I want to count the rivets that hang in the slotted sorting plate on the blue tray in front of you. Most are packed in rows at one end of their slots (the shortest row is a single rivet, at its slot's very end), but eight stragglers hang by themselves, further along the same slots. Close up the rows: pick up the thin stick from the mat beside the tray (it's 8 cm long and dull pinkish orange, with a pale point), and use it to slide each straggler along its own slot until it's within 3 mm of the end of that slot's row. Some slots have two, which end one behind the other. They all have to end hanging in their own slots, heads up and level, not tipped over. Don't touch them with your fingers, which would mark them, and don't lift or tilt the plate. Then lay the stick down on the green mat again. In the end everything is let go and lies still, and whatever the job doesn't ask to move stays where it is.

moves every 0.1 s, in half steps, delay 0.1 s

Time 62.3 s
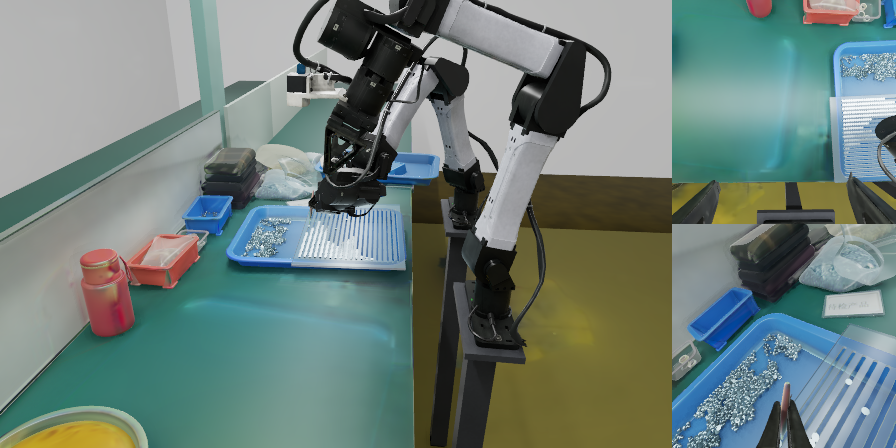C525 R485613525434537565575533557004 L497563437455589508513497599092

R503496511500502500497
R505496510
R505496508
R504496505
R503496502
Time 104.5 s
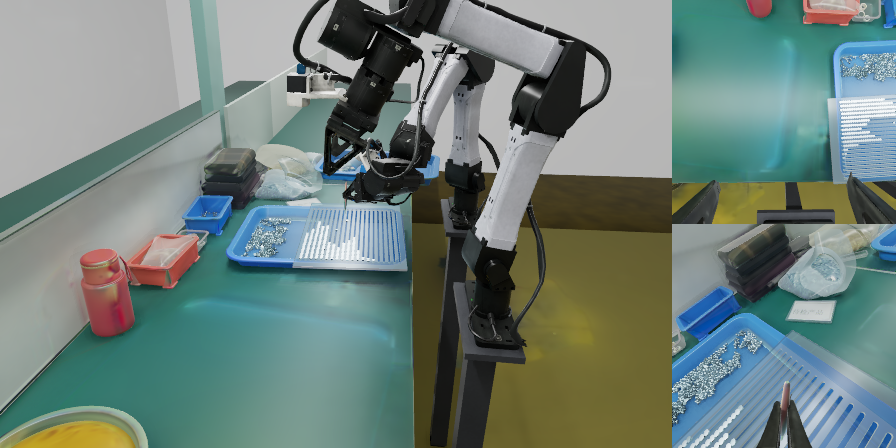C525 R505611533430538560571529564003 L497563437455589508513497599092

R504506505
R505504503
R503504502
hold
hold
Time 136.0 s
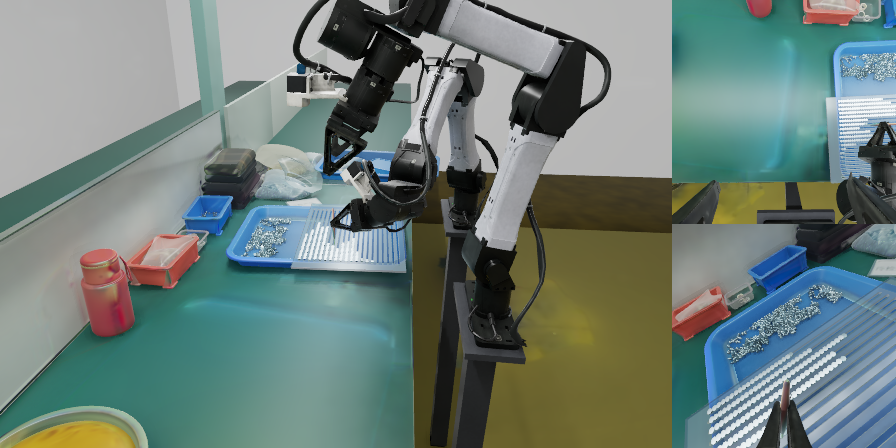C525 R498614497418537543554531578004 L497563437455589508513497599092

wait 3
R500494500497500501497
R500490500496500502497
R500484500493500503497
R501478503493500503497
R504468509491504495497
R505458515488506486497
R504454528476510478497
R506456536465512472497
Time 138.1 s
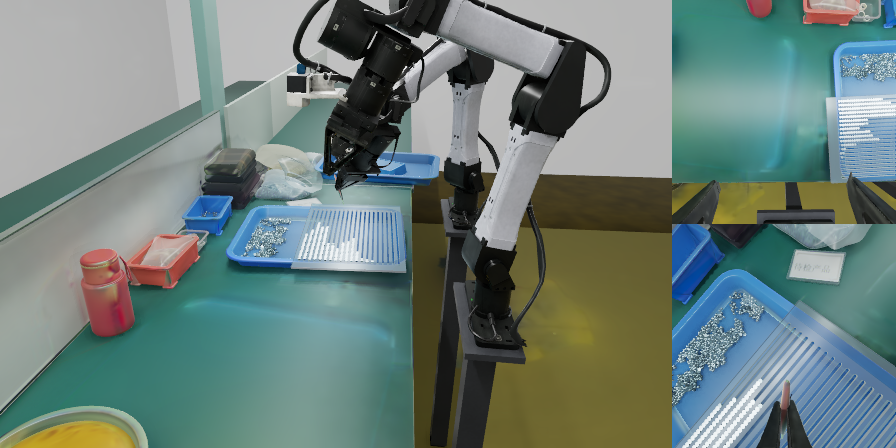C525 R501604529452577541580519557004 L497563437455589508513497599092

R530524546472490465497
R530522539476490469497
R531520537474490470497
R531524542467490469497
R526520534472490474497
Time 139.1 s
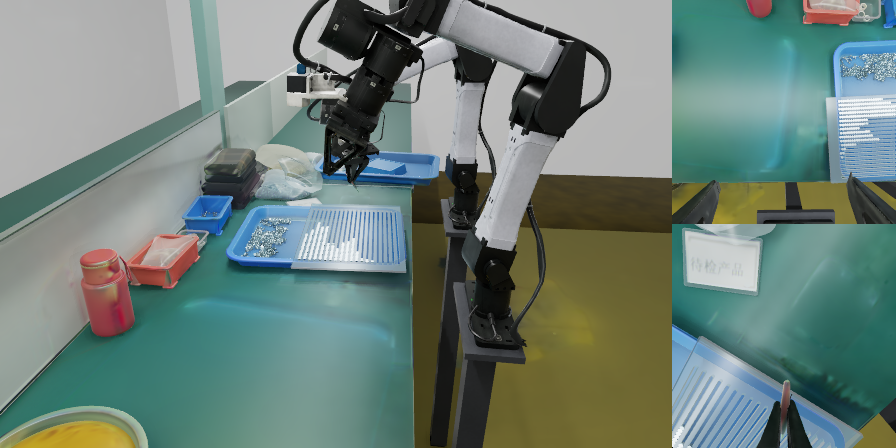C525 R510611557487597518587502549004 L497563437455589508513497599092

R504524524468488483497
R502526524464486486497
R501530529460488485497
R497526524465490488497
R498534520469488493497
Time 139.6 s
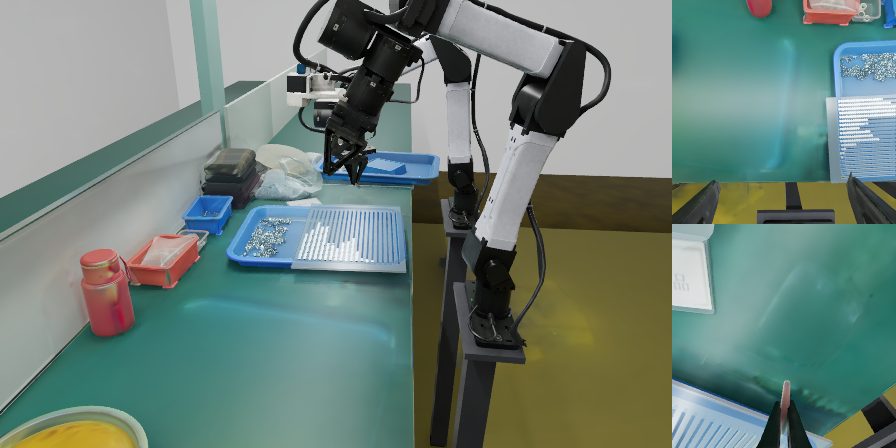C525 R513616569502600503588497547004 L497563437455589508513497599092

R495534516472488497497
R496536519473490498497
R493536512478490501497
R489532503484490507497
R488528497488492509497
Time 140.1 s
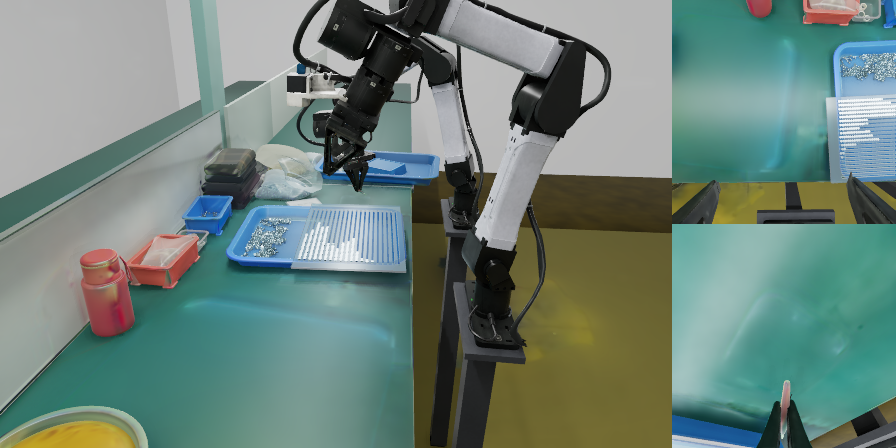C525 R515624576509599493587496548004 L497563437455589508513497599092

R495526492488492504497
R504524486487494499497
R506526483487494499497
R504528481487496502497
R504530481487496502497
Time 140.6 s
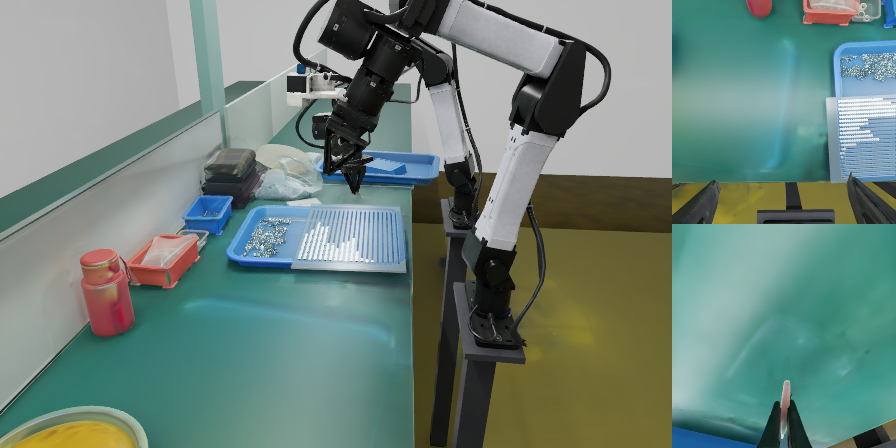C525 R513626578506600493586498550004 L497563437455589508513497599092

R505528480488496500497
R505526480488496500497
R503524479488496500497
R505522480488496500497
R505518480488498500497
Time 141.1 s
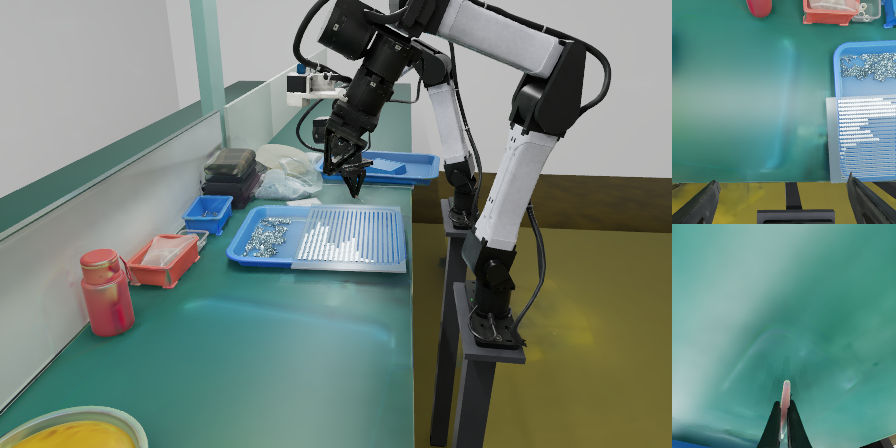C525 R513629578506600493586498550004 L497563437455589508513497599092

R505514480488498500497
R502514480488496500497
R502514480488498500497
R502514480488498500497
R503510483490498501497
R501506487492498502497
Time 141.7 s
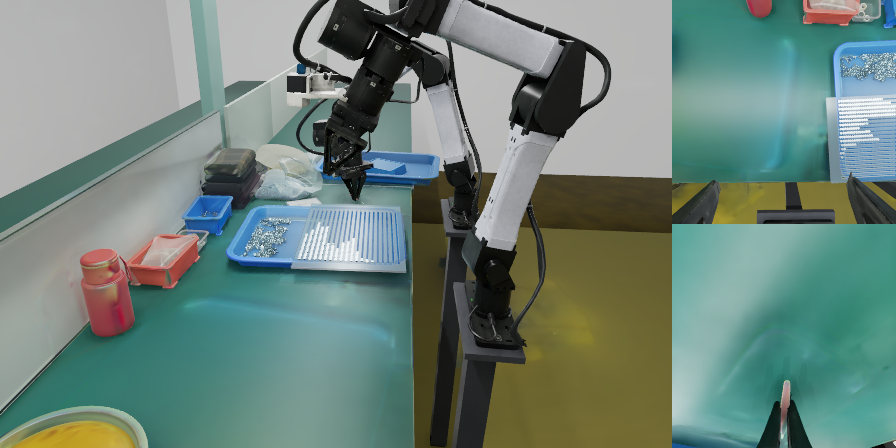C525 R514631577507599490586499551004 L497563437455589508513497599092

R500502493
hold
hold
hold
hold
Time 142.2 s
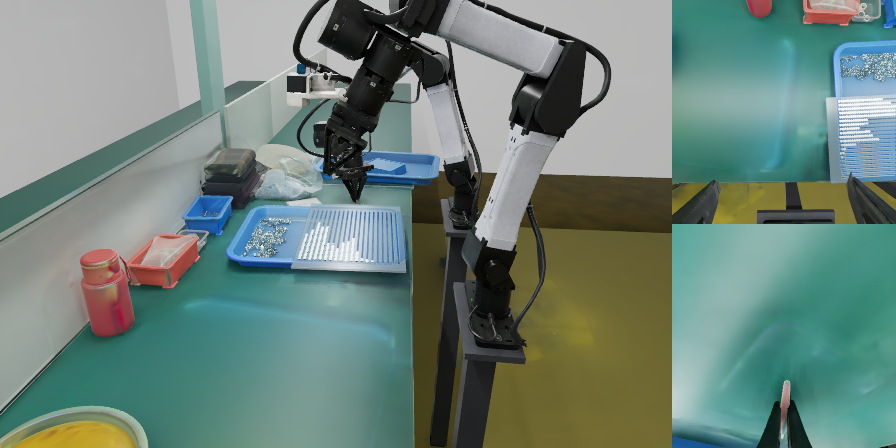C525 R514631576506599487586501551004 L497563437455589508513497599092

R502500501501500498521
R502500501501500498521
R499500502501500498514
hold
hold
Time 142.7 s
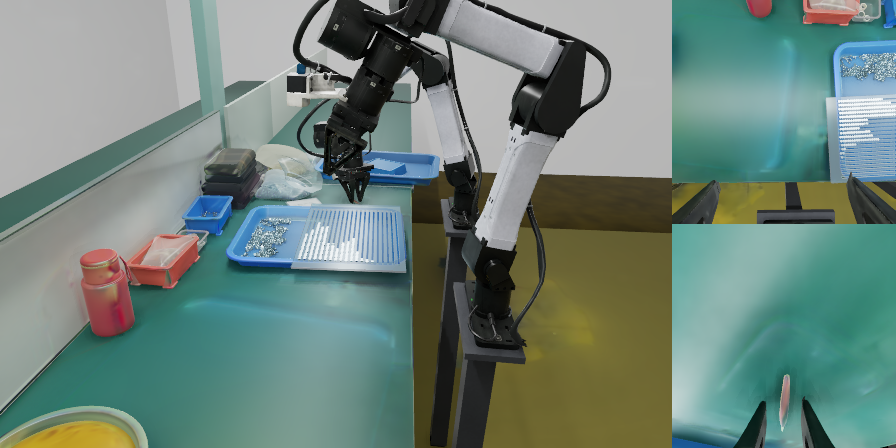C525 R514632576507599487586501551023 L497563437455589508513497599092

R498498503
R496482502502500501517
R497468501502500501517
R493440503502500504508
R484414507505500508500
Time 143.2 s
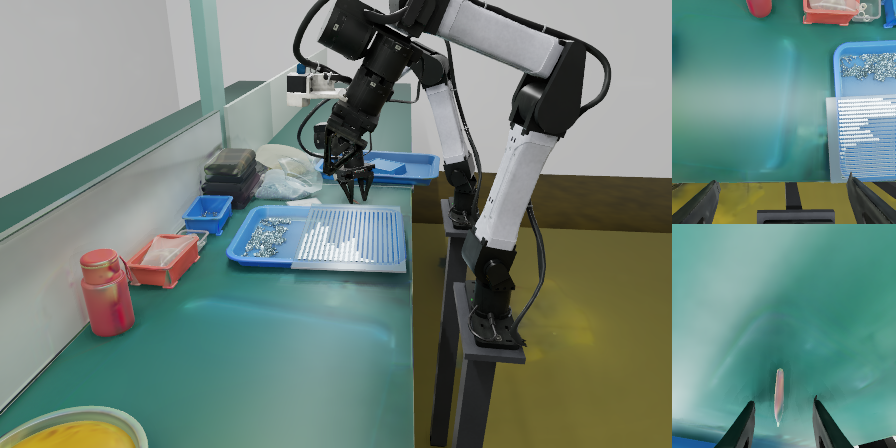C525 R516630575511598485586498551040 L497563437455589508513497599092

R479402508506500513500
R476400509507500516500
R481416508506500513500
R484432507505500510500
R487452506505500510500
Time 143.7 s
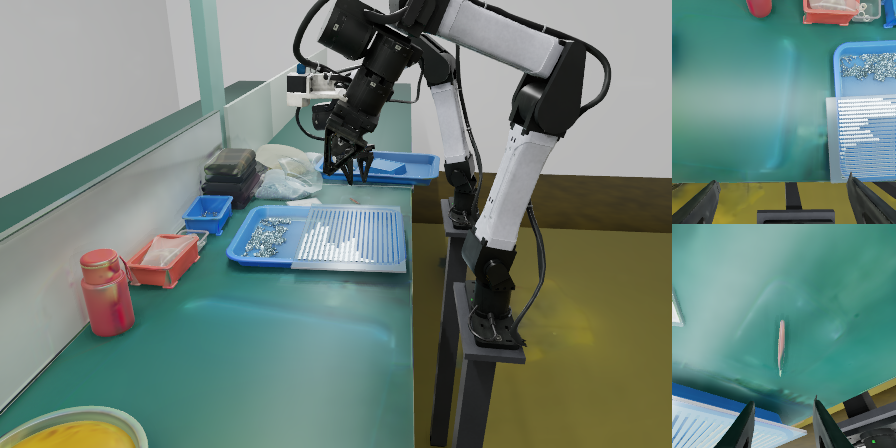C525 R515617575510598486586499551040 L497563437455589508513497599092

R488464504505500510500
R491470504504500509500
R491472504504500509500
R488472504505500510500
R491472504505500510500
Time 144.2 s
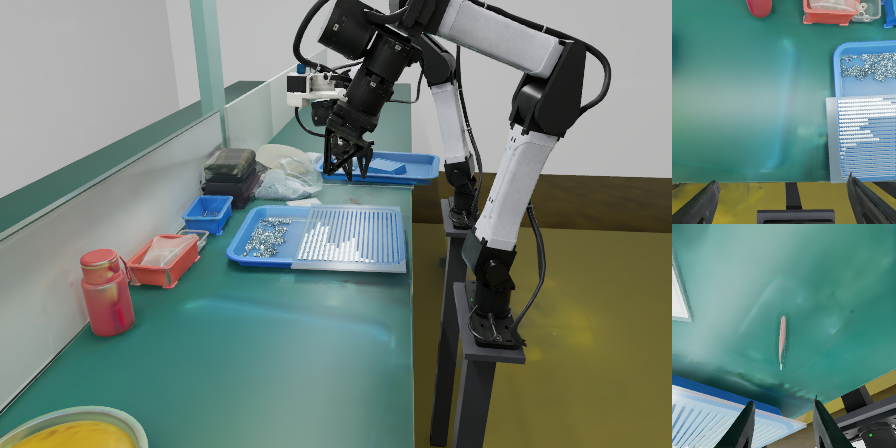C525 R514615575509599486586499551040 L497563437455589508513497599092

R492476502505500508500
R495486501
R497496501
hold
hold
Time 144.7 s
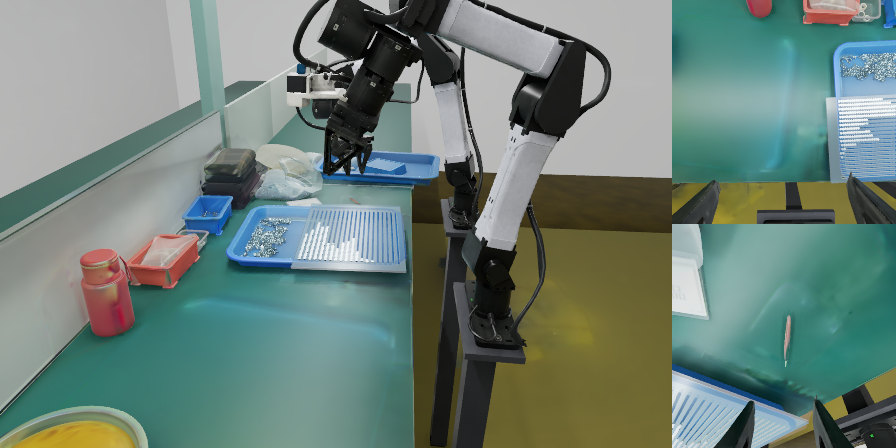C525 R513611576505599487586502551040 L497563437455589508513497599092

L499508497500510500488
L501516494500518500488
L503536499500534500494
L505550508500544500500
L509558517500554500500
L510560522501556503500
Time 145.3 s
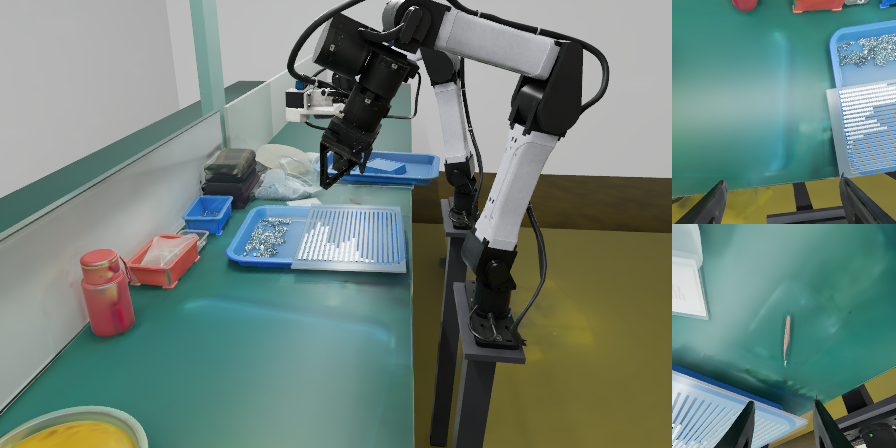C525 R513611576505599488586502551040 L497570436459590514526497596080

L512562526501558505500
L514562527501558505500
L513560529501558505500
L510560530501558505500
L512562531501558505500
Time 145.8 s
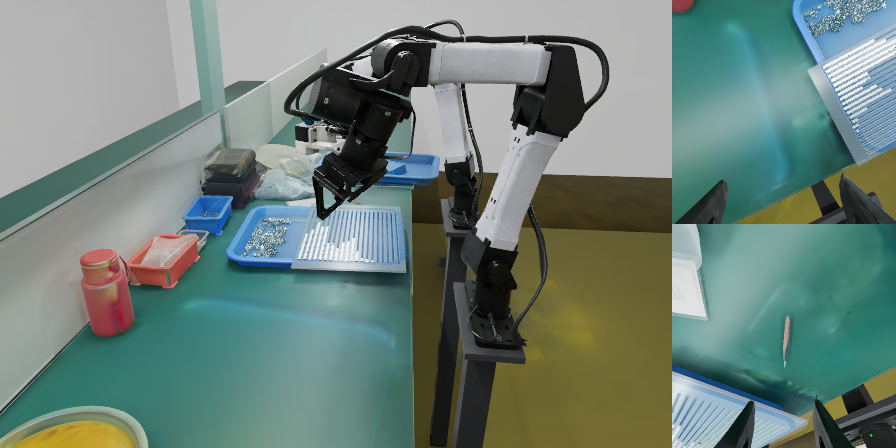C525 R513611576506599488586501551040 L499585441468590528560497580080

L512564531502558504500
L511566532503558502500
L508570533503558502500
L510572534503558502500
L512570535503558502500
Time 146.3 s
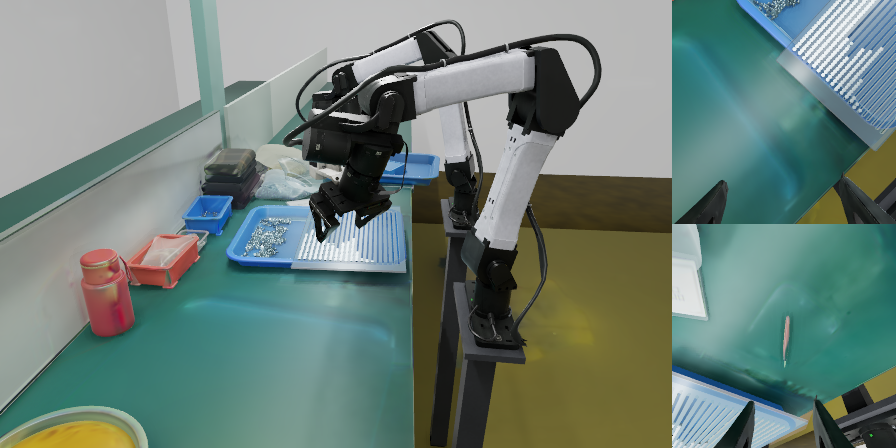C525 R513611576506599488586501551040 L501599444478590537583497556080

L512570538503560502500
L511570539504558500500
L513570541504558500500
L514570539506558501500
L516568540506558501500
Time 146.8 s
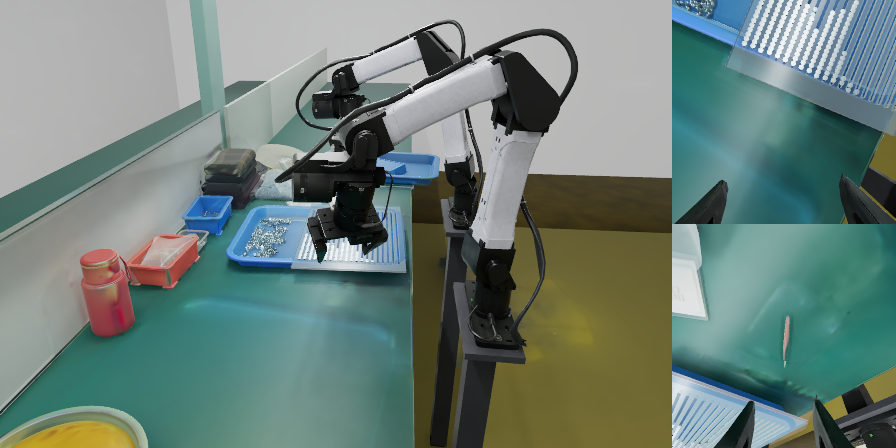C525 R513611576506599488586501551040 L502613450492590542597497524080

L517568541504556500500
L514546532504540500500
L515542530504532500500
L511540528504526500500
L517544529505524496500
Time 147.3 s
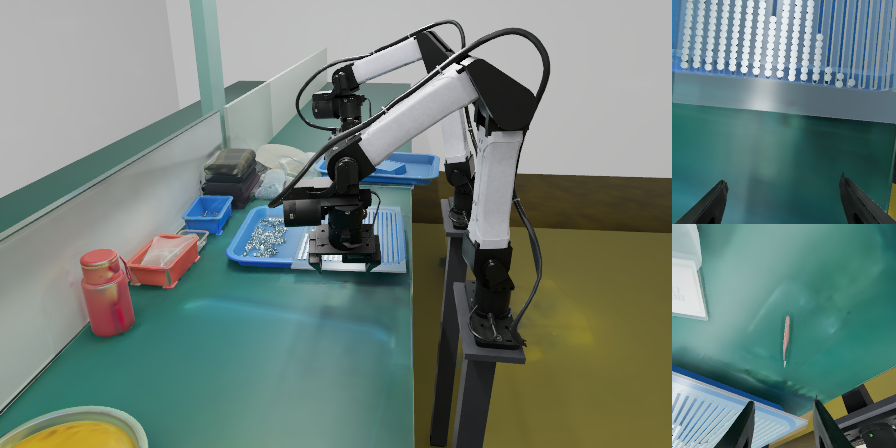C525 R513611576506599488586501551040 L503623455502590543600499498080

L517532522505516496500
L514526520505510496500
L511524521505506496500
L513526522505504496500
L515526521506502494500
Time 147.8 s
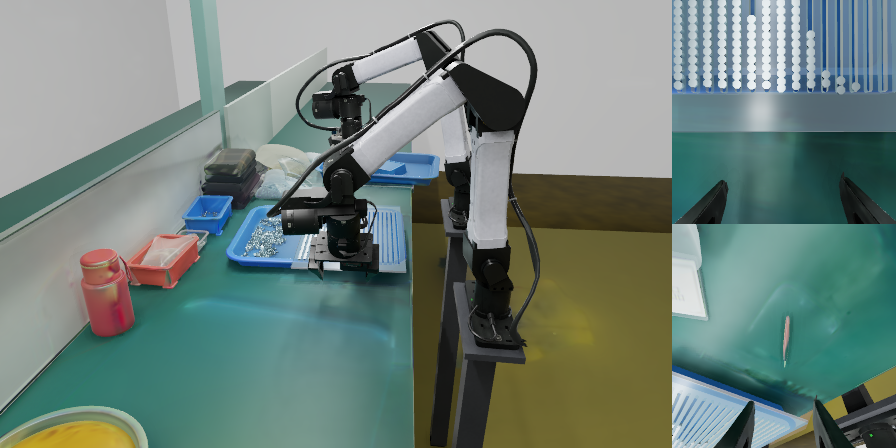C525 R513611576506599488586501551040 L504627458504590543600500492080

L516520516504500493500
L515518518504498493500
L514518520504498493500
L514518520504498493500
L514516515505498491500
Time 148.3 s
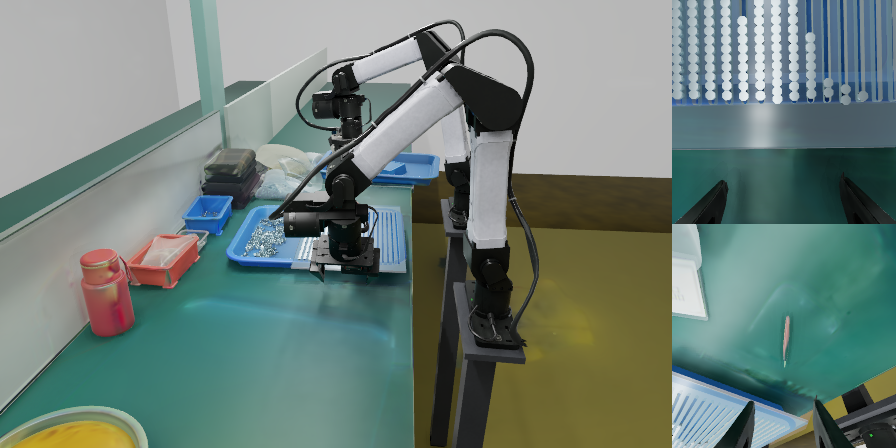C525 R513611576506599488586501551040 L504630460504590543600501491080

L513512513505498491500
L513510510504500493500
L513508510504500493500
L511508509504500493500
L511508509504500493500
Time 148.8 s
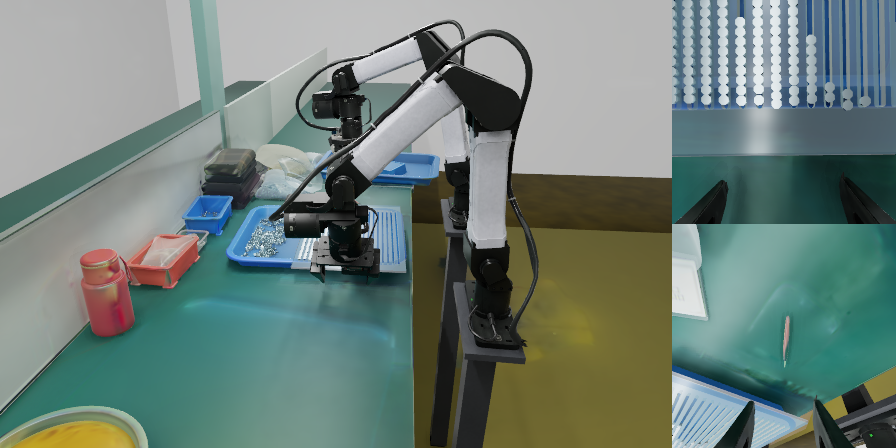C525 R513611576506599488586501551040 L505631461504590543600499491080

L509506508505500496500
L508504507
L502502504
hold
hold
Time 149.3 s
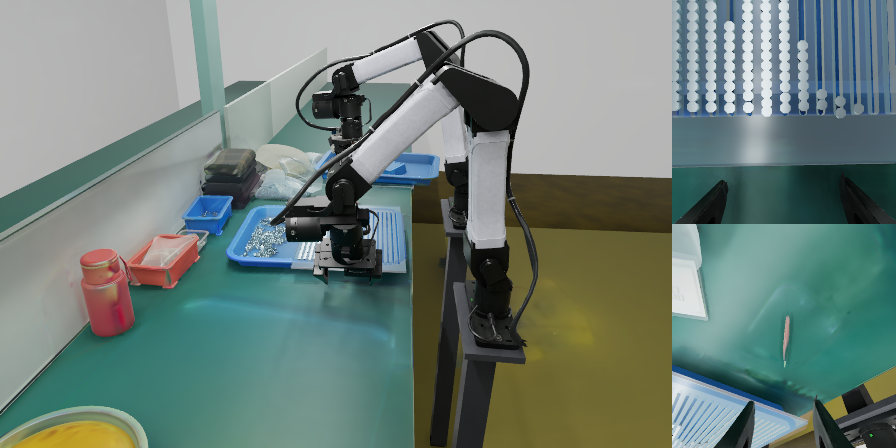C525 R513611576506599488586501551040 L506631462506589545600497491080

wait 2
L501498505
L502496513
L502496515
L502496515
L502496513
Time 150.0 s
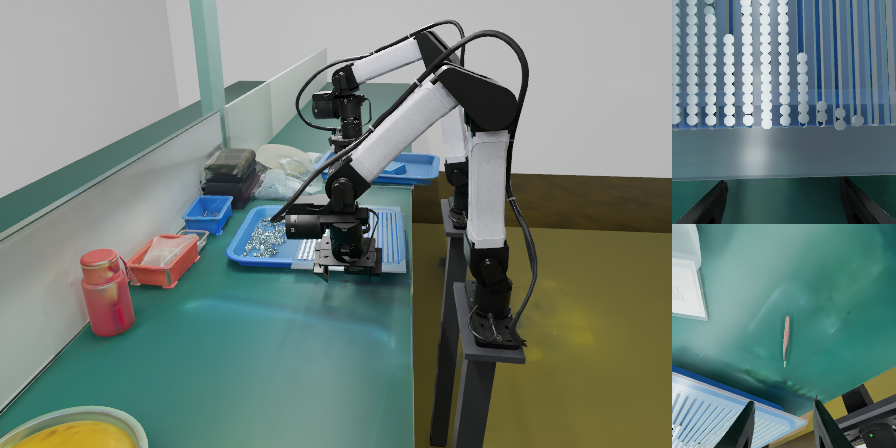C525 R513611576506599488586501551040 L506631464507589545599497490080

L501496510
L501496510
L500496507
L501496510
L502494513
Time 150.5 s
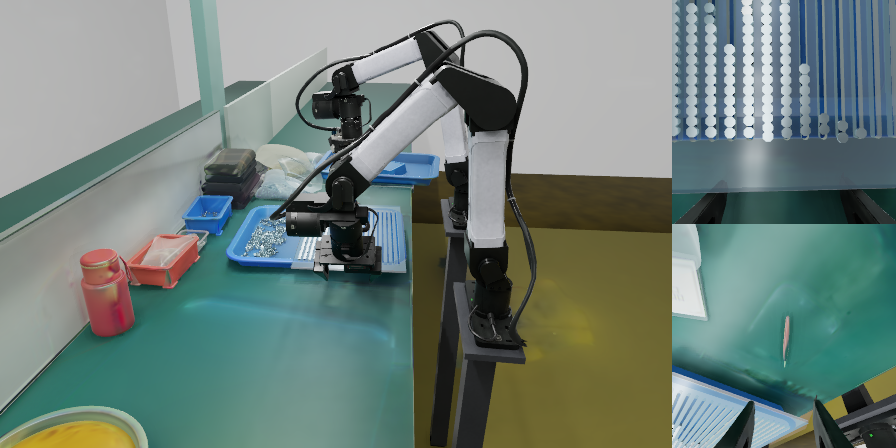C525 R513611576506599488586501551040 L506632465507589544600497491080

L502494515
L503492518
L503492518
L503490518
L503490518
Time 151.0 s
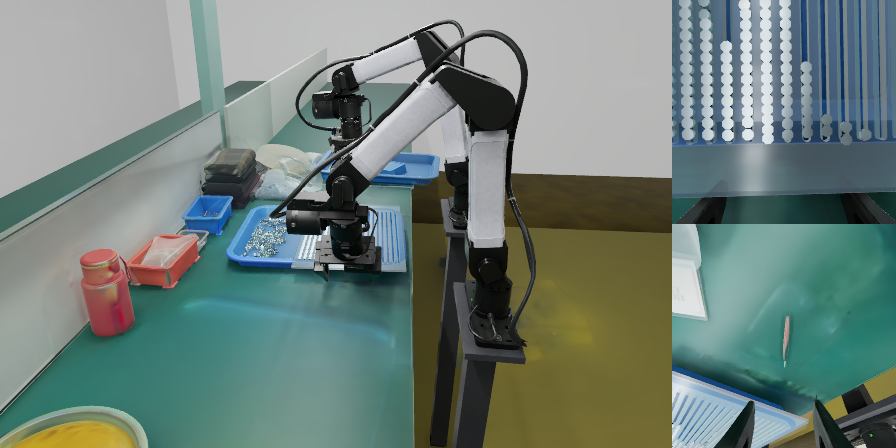C525 R513611576506599488586501551040 L506632466507590542600497491080

L503490518
L503490518
L504488516506500501500
L502488515506500501500
L502488515506500501500
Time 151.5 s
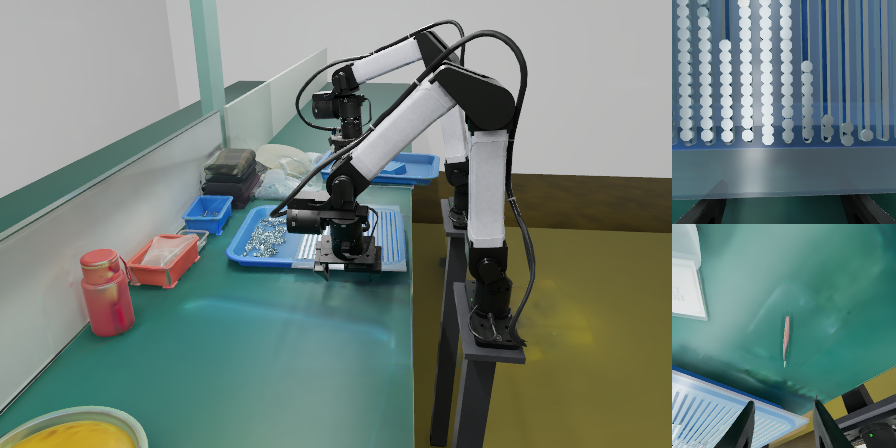C525 R513611576506599488586501551040 L506633467507591542600497491080

L502488515506500501500
L502488513506500501500
L499490509
L499490506
L498492503
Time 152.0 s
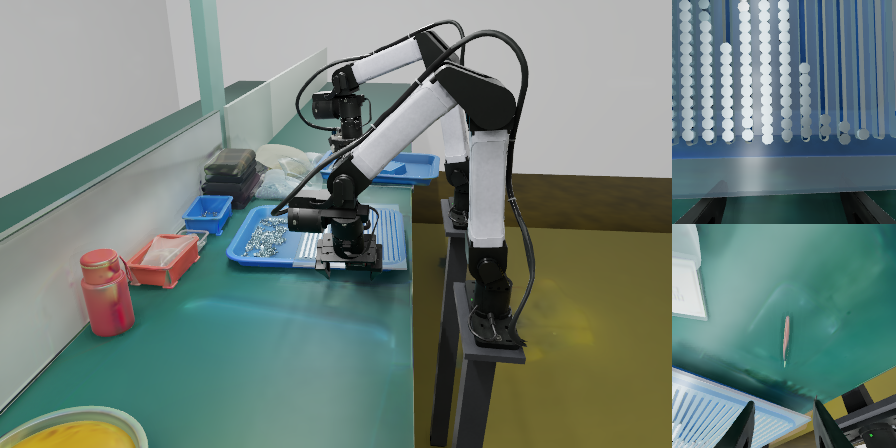C525 R513611576506599488586501551040 L507632468507590543600496492080

L497494501
L497496501
L498498499
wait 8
L496500491
L496500484
L493498473
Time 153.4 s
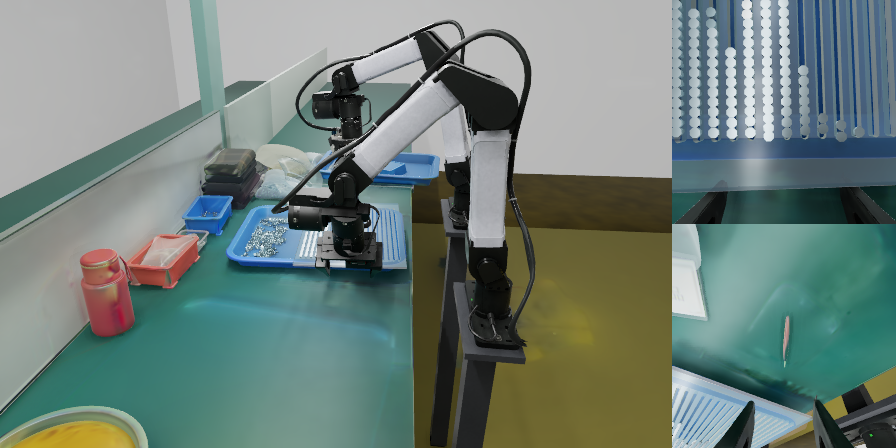C525 R513611576506599488586501551040 L507631469506589545600497491080

L492498463
L489484452
L485470447
L479444450494502506500
L477426453495502509500
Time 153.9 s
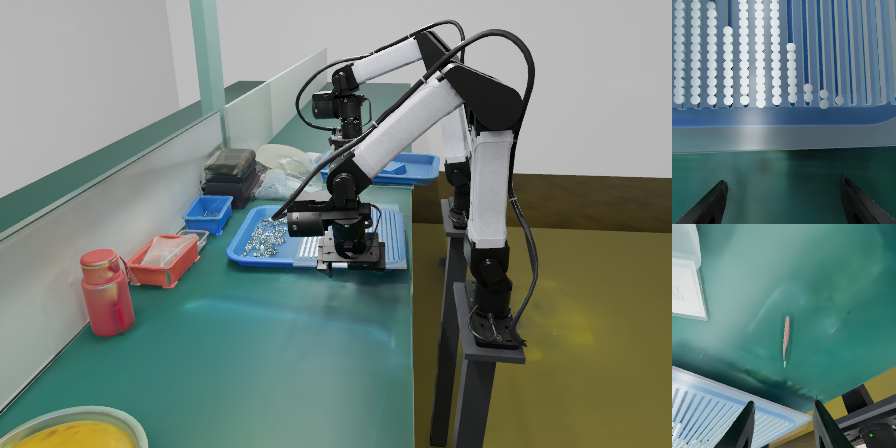C525 R513611576506599488586501551040 L508626462509588547599494492080

L478420459495502509500
L482422461495502509500
L482436468493502508500
L483450474494500506500
L487474478492500505500
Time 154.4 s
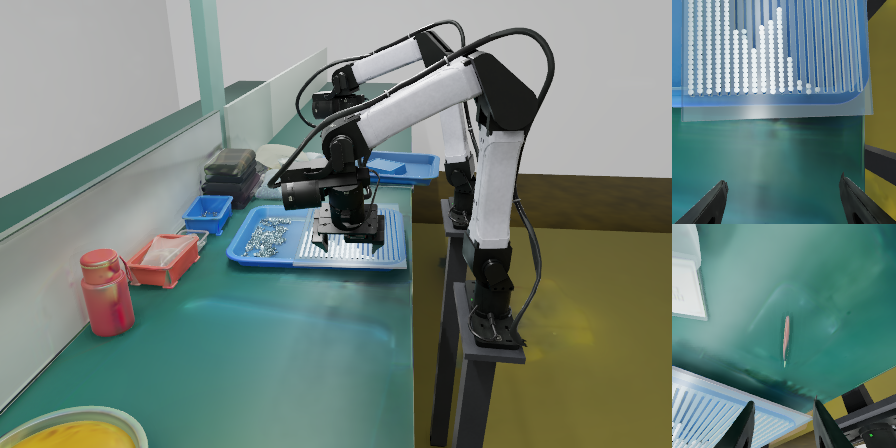C525 R513611576506599488586501551040 L506610458507588547599497490080

L491490480493498503500
L494500482493498500500
L494500482493498500500
L492500481493498500500
L492500481493498500500
L493502484493498500500
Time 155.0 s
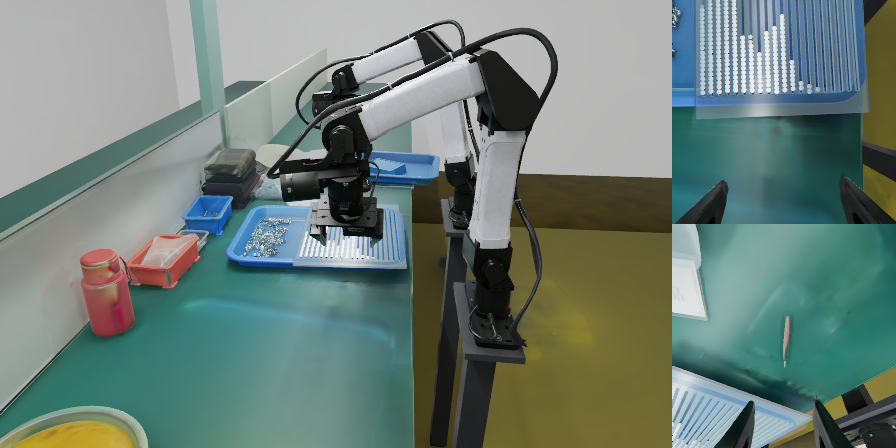C525 R513611576506599488586501551040 L505608457506588547600498491080

L497506489
L500506493
L500504496
hold
hold
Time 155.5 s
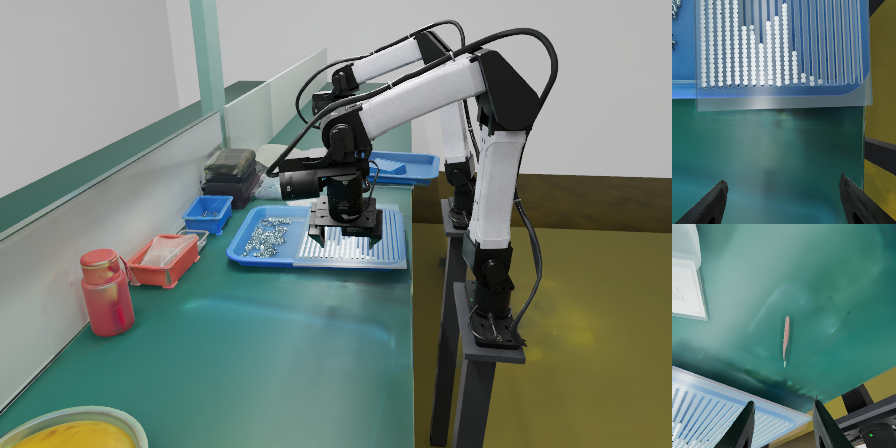C525 R513611576506599488586501551040 L505608456506589544600498491080

hold
hold
hold
hold
hold
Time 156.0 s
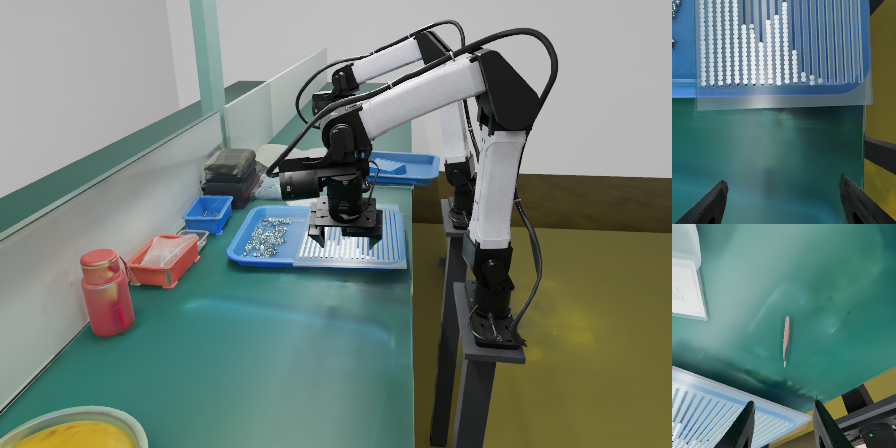C525 R513611576506599488586501551040 L505608456505590544600498491080

hold
hold
hold
hold
hold
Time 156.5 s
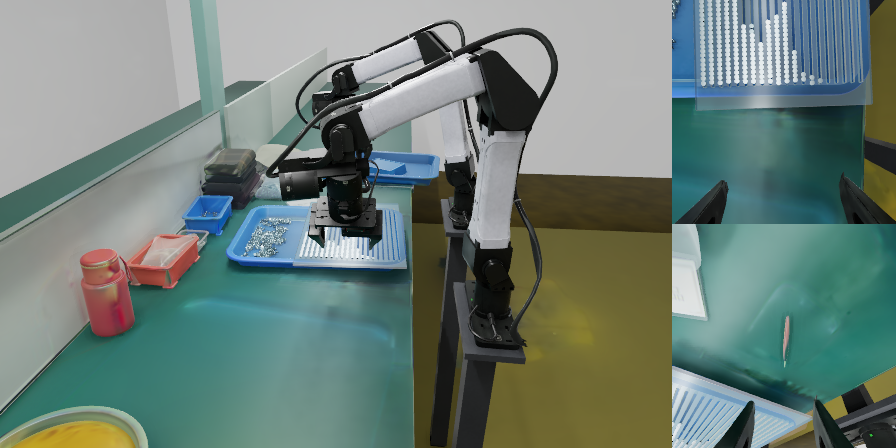C525 R513611576506599488586501551040 L505609456506590544600498491080

hold
hold
hold
hold
hold
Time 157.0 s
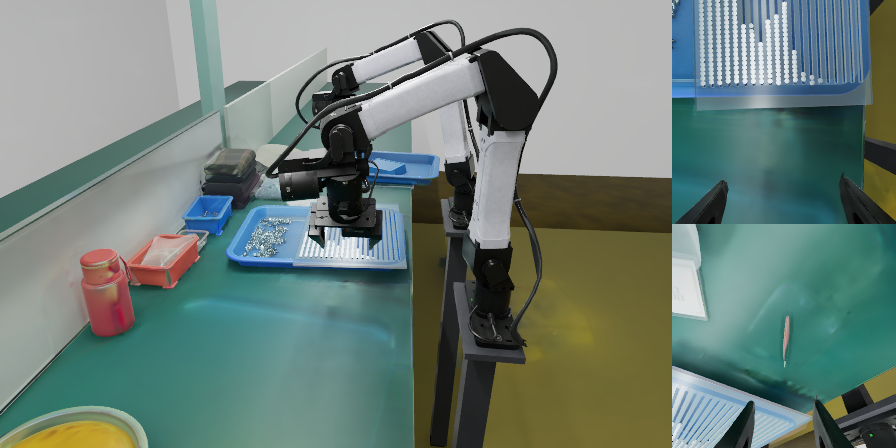C525 R513611576506599488586501551040 L505609456506590544600498491080

done
